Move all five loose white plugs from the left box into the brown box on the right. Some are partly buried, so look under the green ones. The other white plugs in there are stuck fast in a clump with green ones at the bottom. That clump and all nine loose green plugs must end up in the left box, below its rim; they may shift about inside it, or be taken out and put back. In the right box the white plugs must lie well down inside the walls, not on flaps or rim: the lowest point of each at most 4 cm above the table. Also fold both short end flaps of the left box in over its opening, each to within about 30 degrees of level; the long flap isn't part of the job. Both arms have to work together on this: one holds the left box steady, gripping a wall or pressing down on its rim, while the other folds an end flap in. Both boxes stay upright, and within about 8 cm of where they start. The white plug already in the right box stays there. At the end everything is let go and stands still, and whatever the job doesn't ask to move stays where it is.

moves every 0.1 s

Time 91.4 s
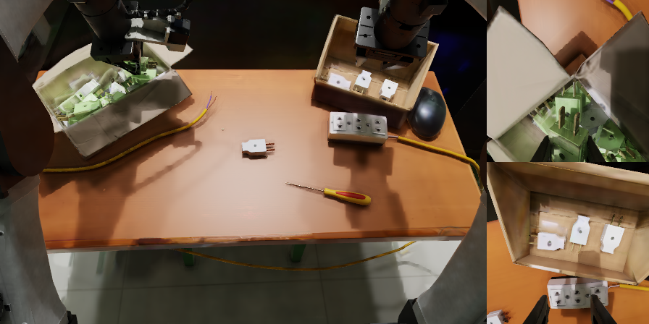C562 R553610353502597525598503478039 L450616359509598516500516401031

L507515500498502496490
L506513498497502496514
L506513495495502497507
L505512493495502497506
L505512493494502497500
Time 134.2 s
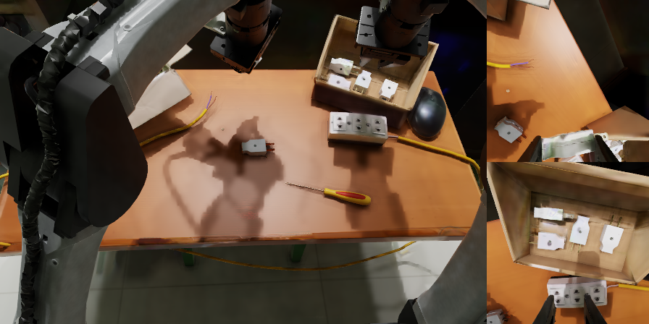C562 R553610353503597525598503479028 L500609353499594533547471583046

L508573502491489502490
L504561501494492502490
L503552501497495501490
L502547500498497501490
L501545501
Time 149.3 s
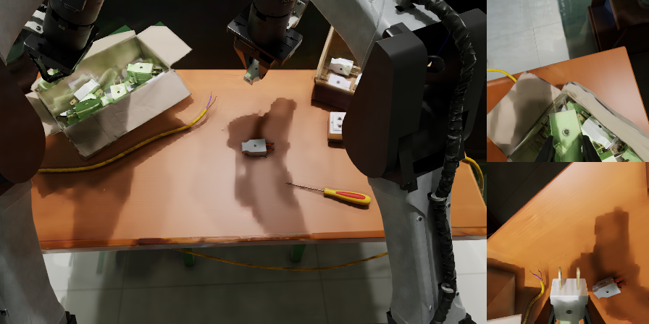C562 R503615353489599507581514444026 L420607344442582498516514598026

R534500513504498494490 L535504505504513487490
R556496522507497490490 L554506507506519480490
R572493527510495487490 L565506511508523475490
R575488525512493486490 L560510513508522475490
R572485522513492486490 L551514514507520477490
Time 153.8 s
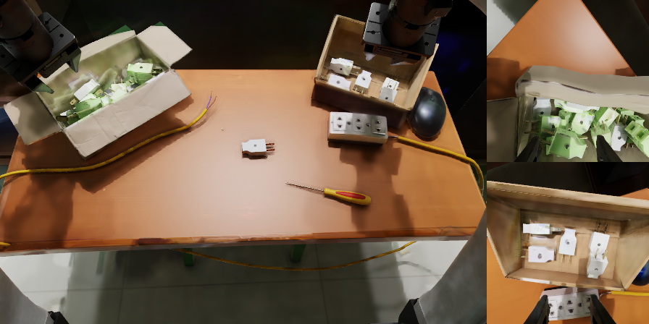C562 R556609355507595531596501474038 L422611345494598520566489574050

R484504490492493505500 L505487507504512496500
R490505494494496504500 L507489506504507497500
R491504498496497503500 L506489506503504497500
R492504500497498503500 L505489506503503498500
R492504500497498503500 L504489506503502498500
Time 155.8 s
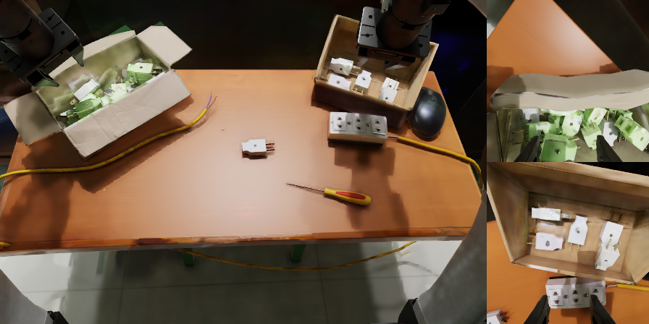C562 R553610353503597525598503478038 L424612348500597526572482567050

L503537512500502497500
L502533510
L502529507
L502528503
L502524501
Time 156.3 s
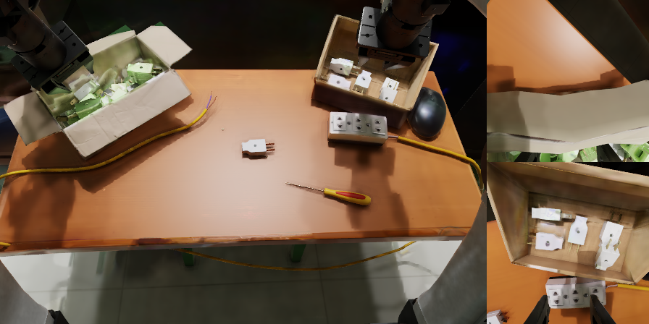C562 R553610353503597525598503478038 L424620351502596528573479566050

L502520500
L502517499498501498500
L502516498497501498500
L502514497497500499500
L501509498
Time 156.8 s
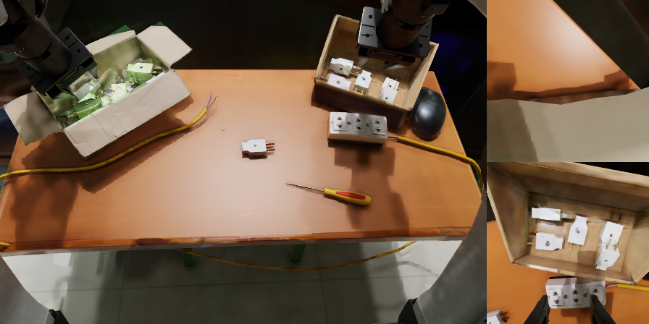C562 R553610353503597525598503478038 L425624352503596527573479565050

L500505498
hold
hold
hold
L500499500500500500460
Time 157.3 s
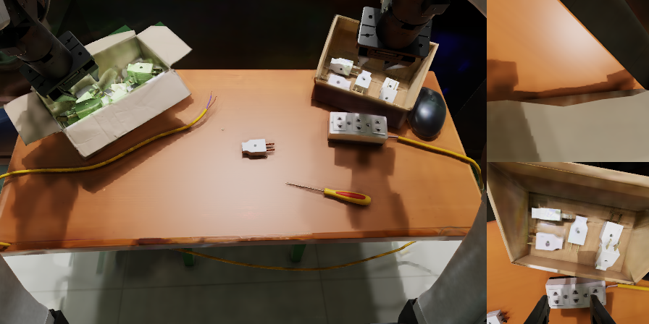C562 R553610353503597525598503478038 L425625351503596526573479566050

L500499500500500500460
L500499500500500500468
L500499500500500500488
hold
hold
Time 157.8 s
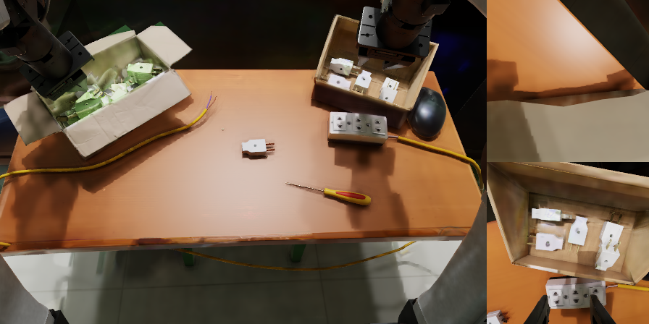C562 R553610353503597525598503478038 L425625351503596526573480566000

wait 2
L500491499
L500484498
L500473497
L500463499
L501449498
L501438496
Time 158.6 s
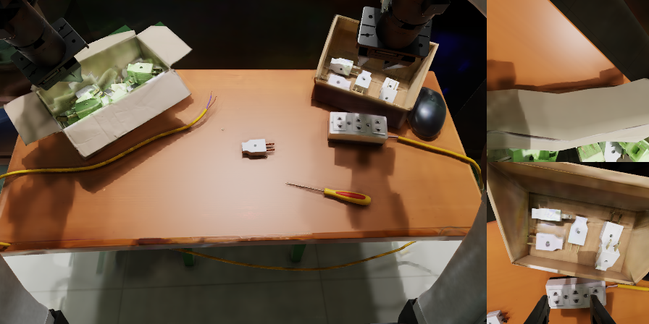C562 R553610353503597525598503478038 L425617352504597526573480566000

L502441494
L502449491
L503468487
L502480488
L502487491
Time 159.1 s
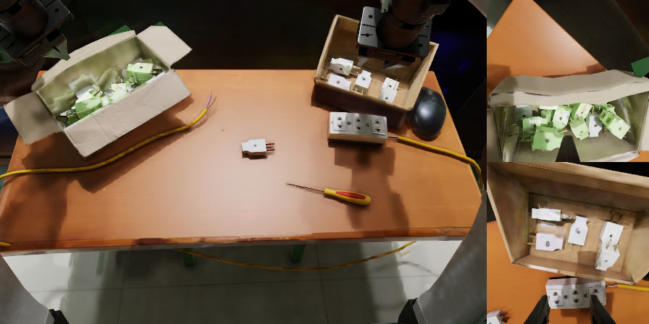C562 R553610353503597525598503478038 L425605351504597525573480566000

L502487494
L501486497
L501486498
L501486499
L501487500
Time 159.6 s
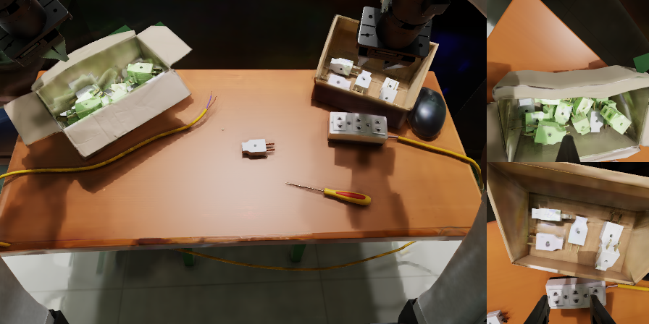C562 R553610353503597525598503478038 L425604350504597524573481566000

L500490501
L500496501
hold
L501503500
L501503500
L500503500
L500503500
L500503500
L500503500
L500503500
L500503500
L500505499498511502514
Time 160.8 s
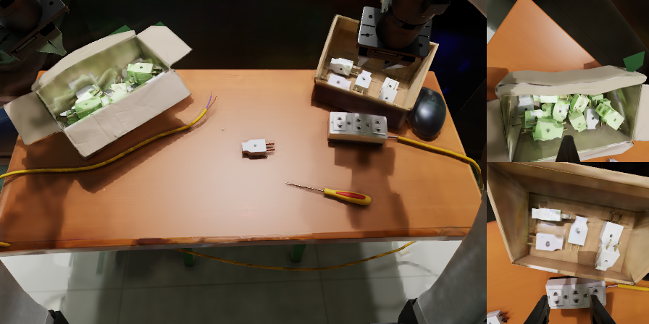C562 R553610353503597525598503478038 L425601350503596527573479565001

L500506498498521505506
L501508497497530508500
L501509498497535509500
L501510498496538510506
L501511499496539510507
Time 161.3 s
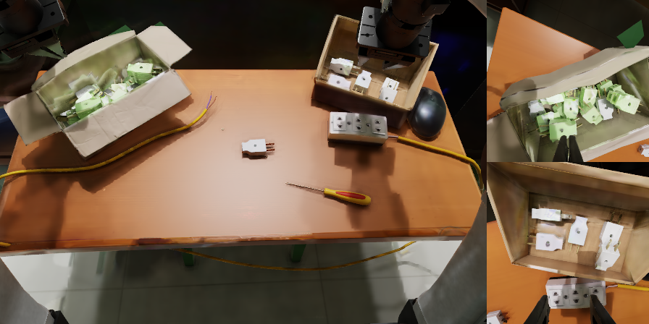C562 R553610353503597525598503478038 L425602349504597524592487536005

L501512498495540510506
L501512498495540510500
L500511498495540511500
L500511497496540511500
L499511497496540511506
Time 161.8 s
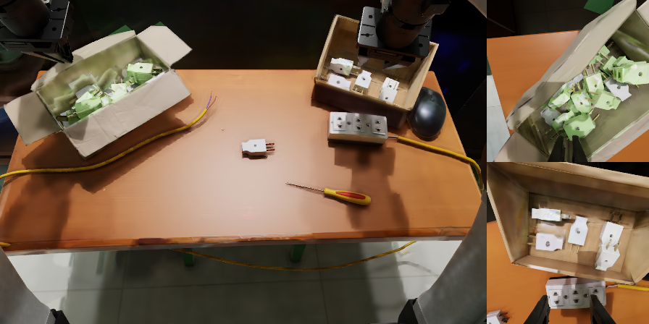C562 R553610353503597525598503478038 L426604349504598520600497495009

L499511497496540511506
L499513497495540511506
L499514497495540511500
L499514497494540511505
L499514496494540511500
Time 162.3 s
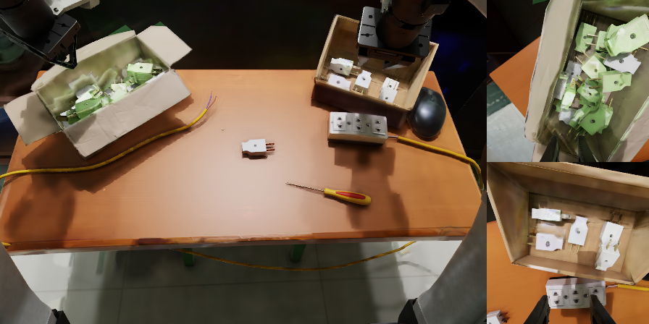C562 R553610353503597525598503478038 L426605348499599517584510446020

L499513497495529508500
L499512497496519505500
L498512497496510503500
L498511497496505502500
L499510498497503501500
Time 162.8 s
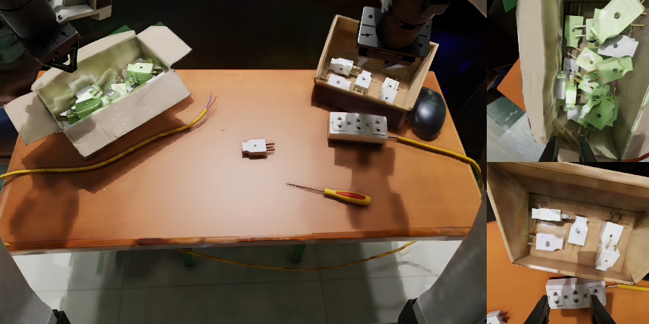C562 R553610353503597525598503478038 L426605348497599516571513431020

L499510499497502501500
L500510499497501500500
L500508499
L500505499
hold
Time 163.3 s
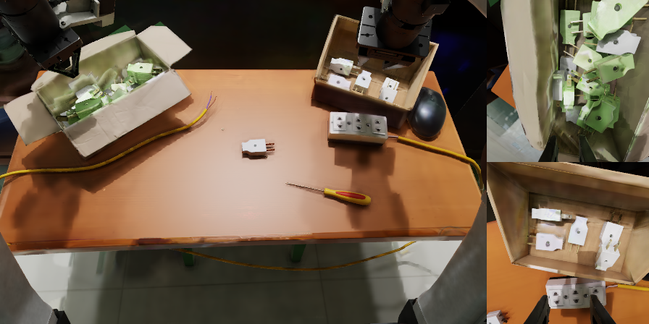C562 R553610353503597525598503478038 L426608347497599513570511430020

hold
hold
L500514503
L500528505500501500500
L500539507
L500540511502502500500
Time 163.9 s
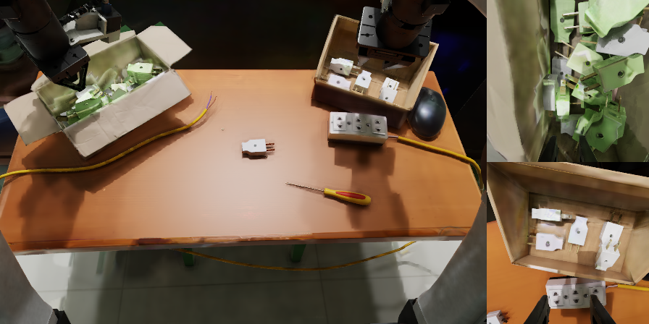C562 R553610353503597525598503478038 L426617346497600510570509429020

L499531512503502500500
L499523511504501500500
L500510510505501500500
L500503507504500500500
L500499505
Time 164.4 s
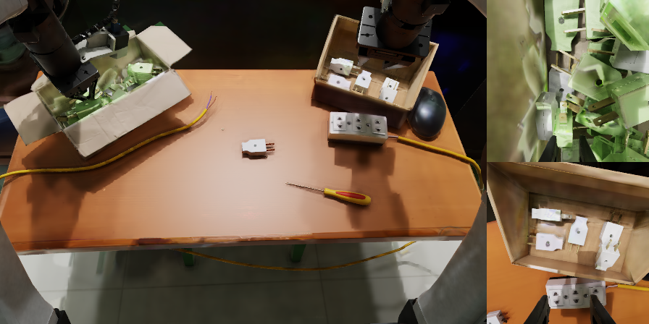C562 R553610353503597525598503478038 L426626348497599511569510428020

L500498504
L500498503
L501498502
L501498501
L501498501
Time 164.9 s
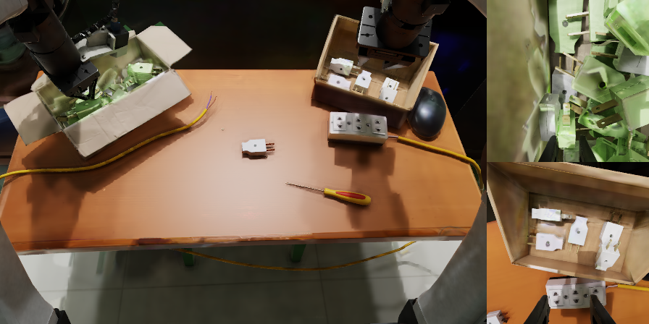C562 R553610353503597525598503478038 L426626349497599512569511428020

L501498501
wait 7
L500500501
L501501502
L501503502
L501505503
L500507503
L500509502
L500509501
L500509500
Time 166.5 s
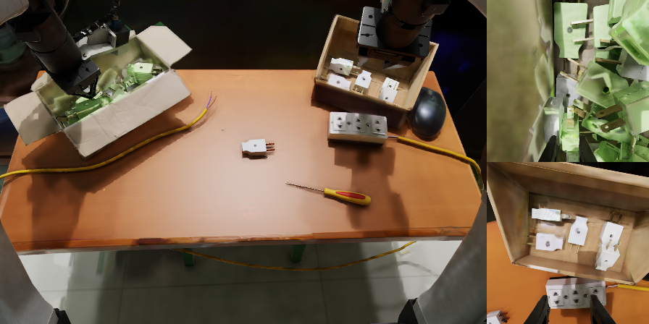C562 R553610353503597525598503478038 L426625350497599514569513428020

L500510498
L500510498
L500510498
L500509498
L500508498
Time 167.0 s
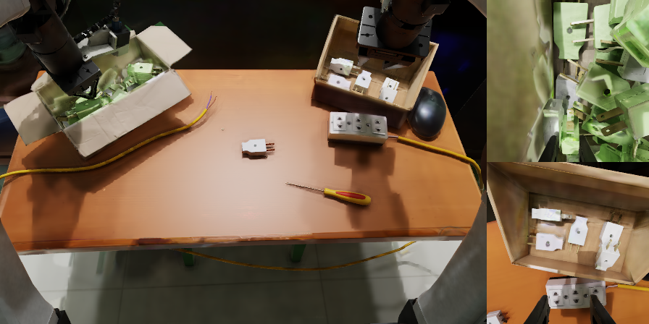C562 R553610353503597525598503478038 L426627350497599514569512428020

L500507498
L500503499
hold
hold
L500501500500500499479
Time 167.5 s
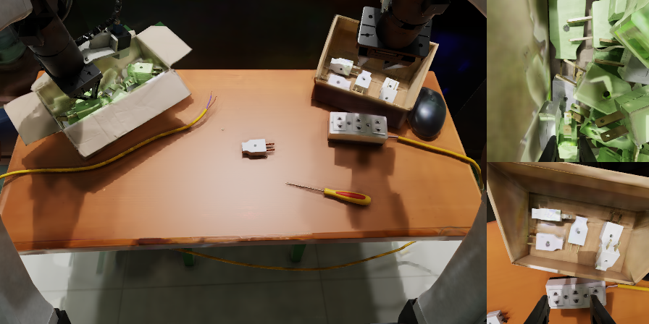C562 R553610353503597525598503478038 L426627350497599513569511428018

L499501500500500499479
L499501499500500500485
L500501499500500500486
L500501500500500500486
L500494500
L499486500
L500477500
L500468500
L499455501
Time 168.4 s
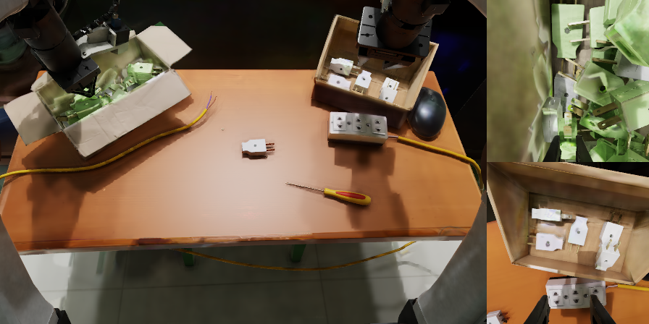C562 R553610353503597525598503478038 L426625350498599513569511428015

L499446499
L499448498
L499457494
L500476490496500500490
L500489489495500500490
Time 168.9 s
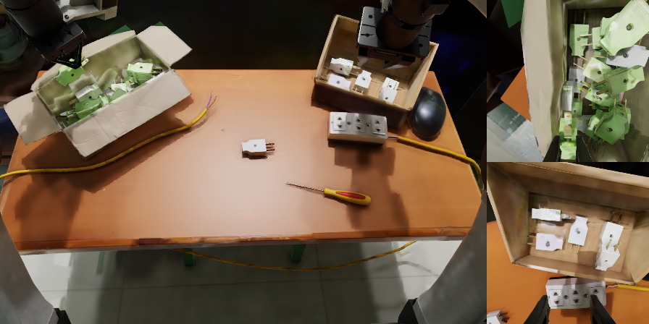C562 R553610353503597525598503478038 L426609352498599515569513428015

L500495491496500500490
L499493495
L499491498
L499490499
L499492500
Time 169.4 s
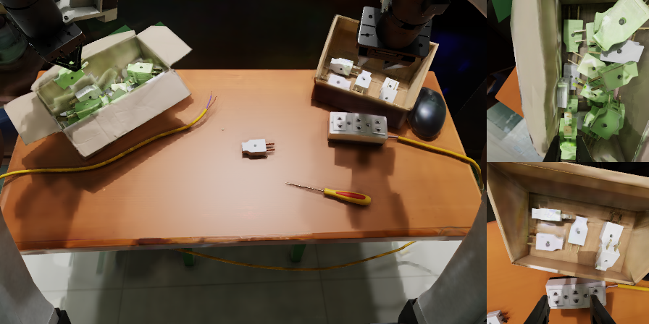C562 R553610353503597525598503478038 L426608350498599513569511428015

L499495499
L499497499
L499497500
L499497501
L499497501
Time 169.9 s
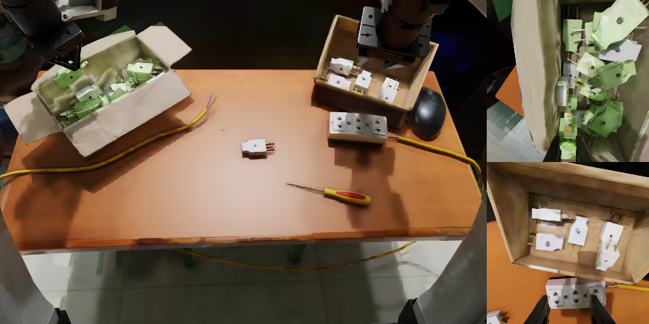C562 R553610353503597525598503478038 L426608350498599513569510428015

L499498501
L499498501
L499498500
L499498500
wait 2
L518500500502499495490
L537501500504498489490
L554503499506497484490
L565500501509496480490
L555501506510496482490
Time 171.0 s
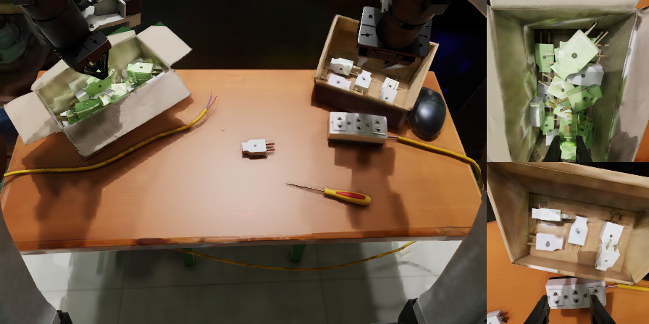C562 R553610353503597525598503478038 L440611348509599514570504429015

L542505511509495485490
L526513514507496490490
L518520513505497493490
L513514510504498495490
L511508508503499496490
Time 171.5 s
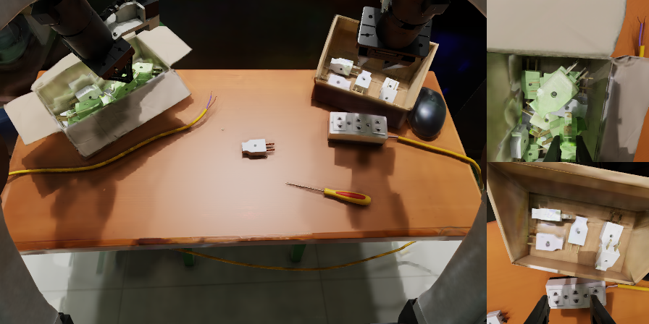C562 R553610353503597525598503478038 L447615350515597519573502432015

L509504506503499496514
L508504504502500496509
L508505502501500496507
L507504501500500497500
L506504500
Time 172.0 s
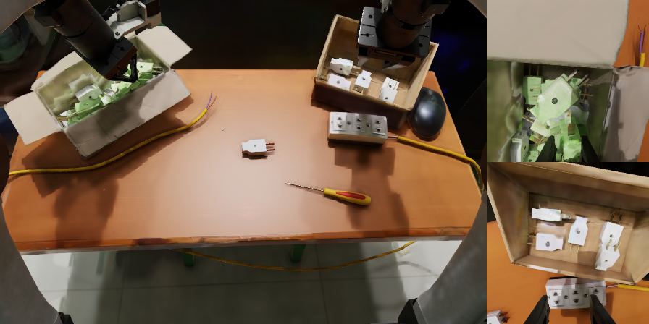C562 R553610353503597525598503478038 L447616351517596521574502432024

L505503500
L503503500
hold
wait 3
L495490497
L492479495
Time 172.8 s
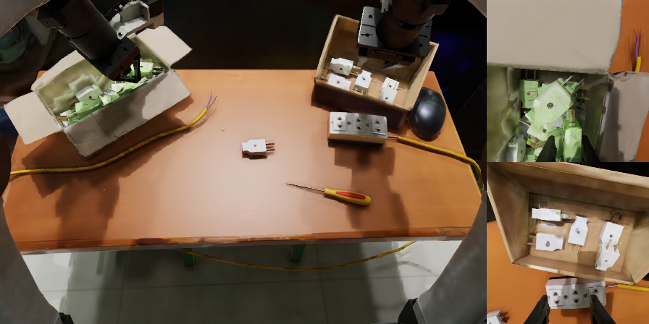C562 R553610353503597525598503478038 L449616351518596521574501432024

L488478494500489499500
L486478496500478499500
L482482495500468498507
L478484495499462499507
L474486496499458499508
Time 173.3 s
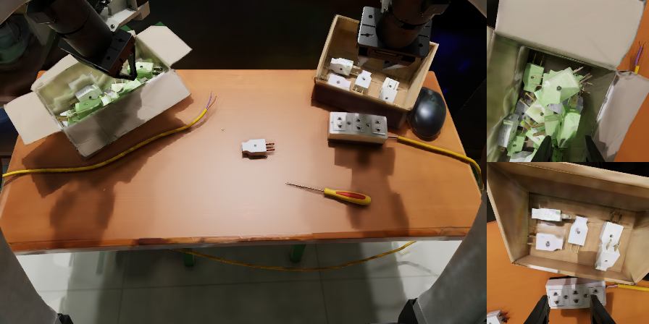C562 R553610353503597525598503478038 L447612350515596522589496455031

L472487499500456500505
L471488499501455500507
L471488500501454501505
L471487500501454501506
L471487500502454501500
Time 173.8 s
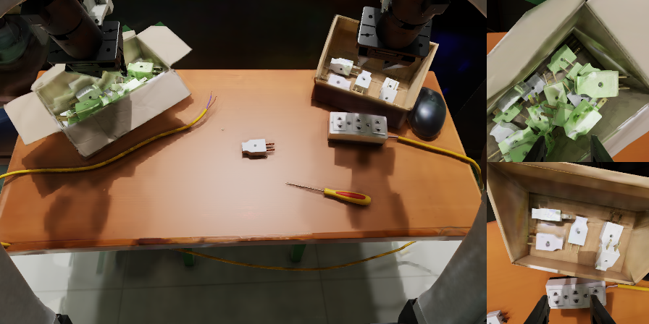C562 R553610353503597525598503478038 L441612349506597523600493504041

L470486500502454501507
L469485499501454501505
L469485499501454502506
L469485498500455502500
L475489498500467503500
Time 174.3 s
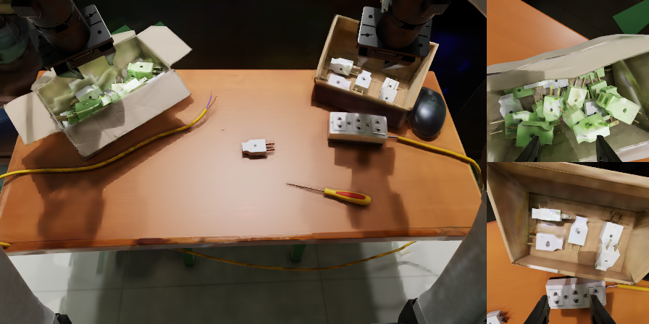C562 R553610353503597525598503478038 L436610349496597524587491549050

L480495496499479503500
L484499496498488504500
L486500497498493504500
L486499497498495504500
L486499498498496504500
